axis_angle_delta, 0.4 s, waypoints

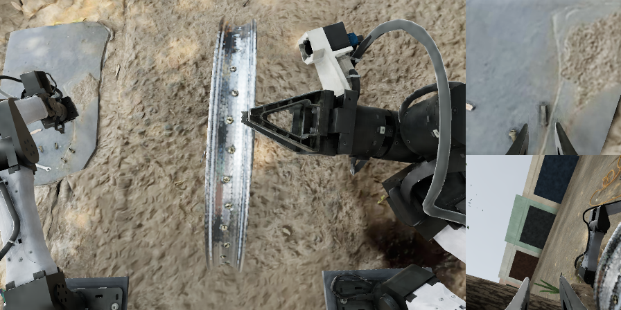R 217 -34 546, 11 99 13, 33 9 -94, 29. L 543 510 -77, 38 20 -90, 44 -90 -1, 25. Camera 60 -1 870, 33 -2 -94, -3 -100 1

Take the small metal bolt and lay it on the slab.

right position: 0.0 0.0 0.0; rotation: 0.81 -0.18 0.57 0.1; gripper: 3.0
left position: -1.3 -0.7 8.1; rotation: 0.24 -0.97 0.01 2.9; gripper: 2.6
